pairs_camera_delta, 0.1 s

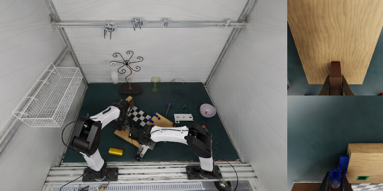R 23 316 852, 5 43 90, -88 -41 25, 17. L -156 227 905, -6 62 78, -48 67 -57, 14. Camera 887, 1 -65 -76

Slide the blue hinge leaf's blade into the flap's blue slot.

R: position x=-8 y=-5 z=+1 rotation rx=+0.0 ry=+0.3 rz=-0.2 grip=-17 | L: position x=+0 y=+0 z=+0 grip=-14
